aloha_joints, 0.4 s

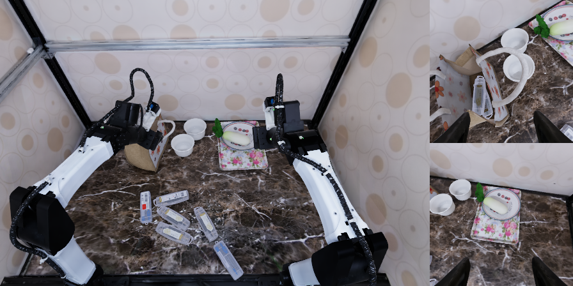R joints 10 81 86 -46 1 0, 393 -236 303, 74 12 -66, 17 -99 1, 71. L joints -19 98 90 -36 0 15, 458 157 239, 68 -22 -70, -46 -87 -18, 71. Camera -137 -69 882, 65 0 -76, -1 -100 0
[-0.332, 1.718, 1.567, -0.627, 0.001, 0.258, 0.76, 0.173, 1.415, 1.501, -0.809, 0.021, -0.006, 0.75]

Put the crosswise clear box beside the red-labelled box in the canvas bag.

[-0.565, 2.004, 1.787, -1.225, -0.143, 0.553, 0.76, 0.173, 1.415, 1.501, -0.809, 0.021, -0.006, 0.76]
